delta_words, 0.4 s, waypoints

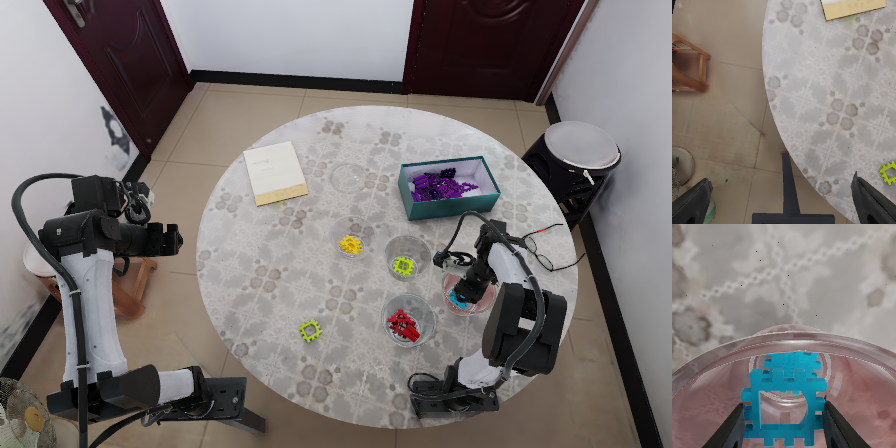R 334 913 392, -7 100 3, 56 1 83, 50. L -397 661 401, 1 88 47, 100 -3 4, 92. Camera 980, -1 83 56, 100 2 0

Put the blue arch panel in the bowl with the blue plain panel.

R right 7 down 17 tipaway 0 close 12 L right 0 tipaway 0
